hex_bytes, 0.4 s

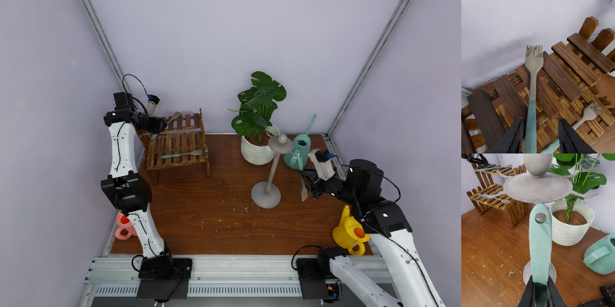R 240 539 354, -56 40 72, 79 1 61, 12. L -309 572 633, 35 65 67, 89 -1 -45, 38. Camera 883, 0 78 63, 100 0 0

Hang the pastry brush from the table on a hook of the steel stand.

7F17F7856800800800FFF800800800800800800949
